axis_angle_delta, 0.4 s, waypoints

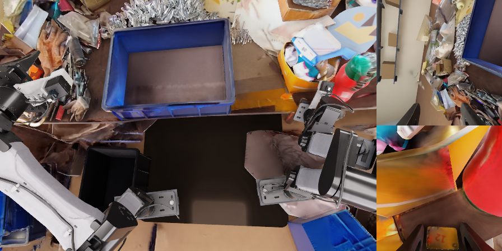R 270 -357 10, 69 -31 -66, -41 -91 -1, 50. L 312 325 416, 86 -30 -41, -46 -14 -87, 51. Camera 10 -3 873, 27 8 -96, -11 -99 -11

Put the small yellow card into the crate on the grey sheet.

right position: -0.8 0.3 -0.8; rotation: 0.48 0.78 -0.40 2.4; gripper: 3.9
left position: 0.0 0.0 -0.1; rotation: -0.98 0.12 -0.14 0.2; gripper: 5.2
